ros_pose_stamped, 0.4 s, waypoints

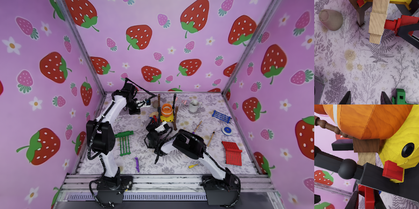R 377 85 103, 100 -1 0, 0 -41 -91, 19. L 411 187 173, 27 -28 -92, -96 -18 -22, 37. Camera -124 55 882, 64 0 -77, 0 -100 -1
right_pose: {position: {x: 0.3768, y: 0.0847, z: 0.1026}, orientation: {x: -0.592, y: 0.386, z: -0.598, w: 0.379}}
right_gripper: {position: 0.0185}
left_pose: {position: {x: 0.4110, y: 0.1870, z: 0.1725}, orientation: {x: 0.744, y: -0.639, z: 0.196, w: 0.019}}
left_gripper: {position: 0.0375}

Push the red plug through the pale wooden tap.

right_pose: {position: {x: 0.3774, y: 0.0837, z: 0.0979}, orientation: {x: -0.596, y: 0.368, z: -0.605, w: 0.377}}
right_gripper: {position: 0.0181}
left_pose: {position: {x: 0.4111, y: 0.1869, z: 0.1726}, orientation: {x: 0.742, y: -0.640, z: 0.196, w: 0.020}}
left_gripper: {position: 0.0381}
